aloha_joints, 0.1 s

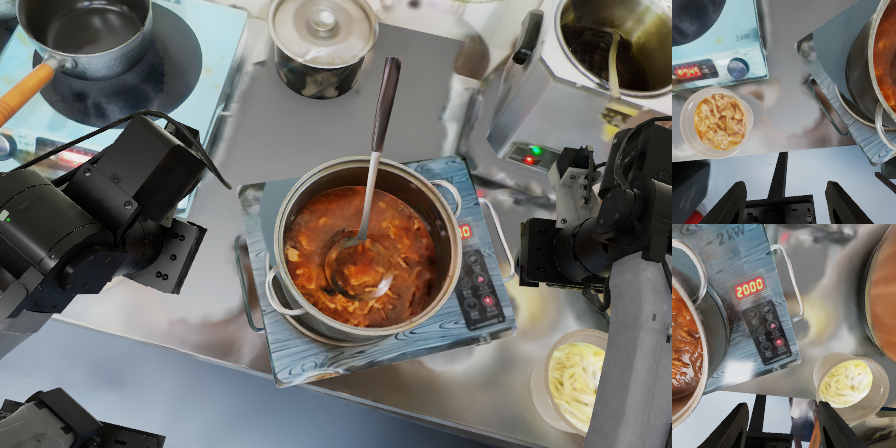R joints -7 88 96 -84 1 -14, 305 -263 249, 23 -3 -97, 13 -99 6, 52. L joints -26 65 81 -83 -8 -15, 214 158 269, 39 -2 -92, -14 -99 -4, 58. Camera 11 6 872, 41 -4 -91, 21 -97 13
[-0.454, 1.141, 1.410, -1.447, -0.144, -0.267, 0.63, -0.118, 1.542, 1.677, -1.460, 0.011, -0.248, 0.56]

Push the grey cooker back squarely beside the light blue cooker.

[-0.845, 1.107, 1.239, -1.371, -0.359, -0.711, 0.41, -0.091, 1.677, 1.633, -1.426, 0.113, -0.345, 0.31]
